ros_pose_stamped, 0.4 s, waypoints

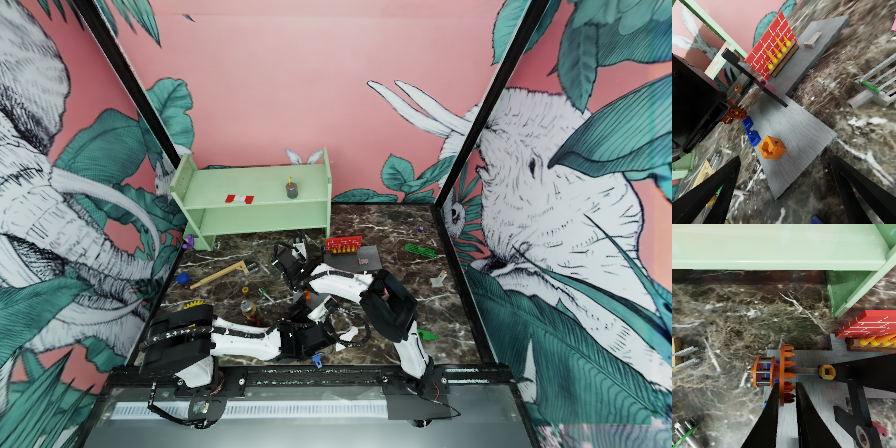R 360 60 97, 72 9 -69, 12 -99 -1, 14. L 207 7 73, 85 -15 -50, -45 -70 -56, 93. Camera -106 -46 891, 63 -2 -77, -1 -100 2
right_pose: {position: {x: 0.3598, y: 0.0604, z: 0.0975}, orientation: {x: -0.917, y: -0.053, z: -0.394, w: 0.028}}
right_gripper: {position: 0.0145}
left_pose: {position: {x: 0.2071, y: 0.0065, z: 0.0731}, orientation: {x: -0.786, y: 0.365, z: -0.482, w: 0.131}}
left_gripper: {position: 0.0930}

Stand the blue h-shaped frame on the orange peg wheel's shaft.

right_pose: {position: {x: 0.3609, y: 0.0461, z: 0.0961}, orientation: {x: -0.914, y: -0.049, z: -0.403, w: 0.014}}
right_gripper: {position: 0.0000}
